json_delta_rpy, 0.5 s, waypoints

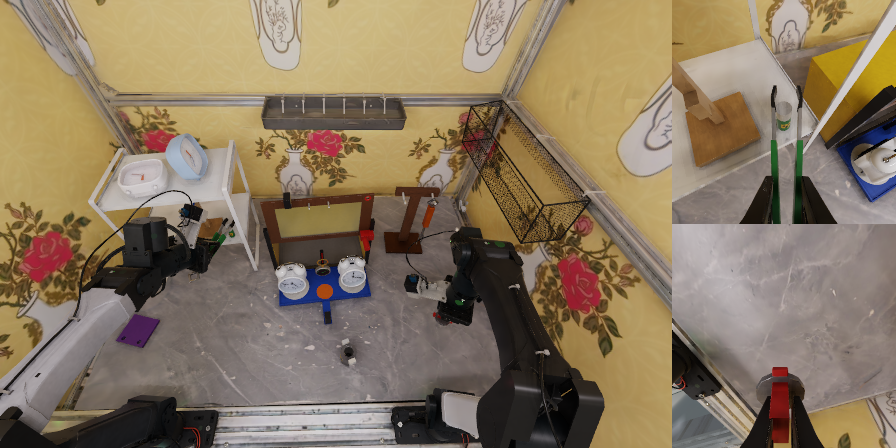R 203 -338 147, -3 0 -100, 91 -42 -2, 11. L 367 241 218, 76 -28 -58, -34 -94 1, 21. Camera -63 -63 801, 65 -2 -76, -2 -100 1

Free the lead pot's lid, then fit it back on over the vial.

{"right": {"grip": 0.00}, "left": {"position": {"x": 1.9, "y": 1.6, "z": -9.0}, "rotation": {"roll": 0.0, "pitch": -0.4, "yaw": 0.2}, "grip": 0.21}}
